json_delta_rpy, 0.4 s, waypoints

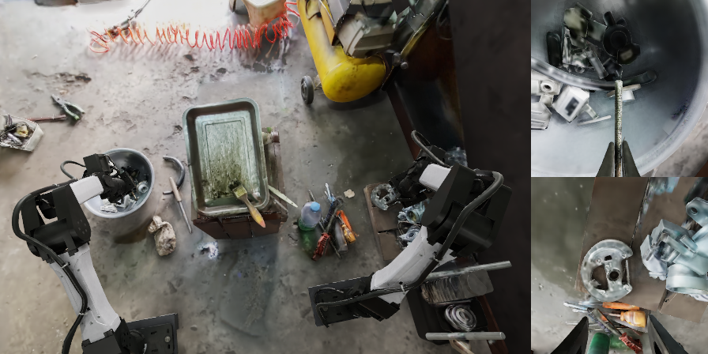R 278 -548 238, 3 -18 -98, -97 -24 1, 52. L 493 379 136, 26 0 -96, 41 -90 12, 6. Camera 109 -66 1156, 31 -6 -95, -18 -98 0

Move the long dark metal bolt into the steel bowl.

{"right": {"position": {"x": -0.2, "y": -0.1, "z": -0.1}, "rotation": {"roll": 0.1, "pitch": 0.0, "yaw": 0.0}}, "left": {"position": {"x": 16.6, "y": 19.8, "z": -34.3}, "rotation": {"roll": -1.0, "pitch": -1.7, "yaw": 0.5}, "grip": 0.00}}
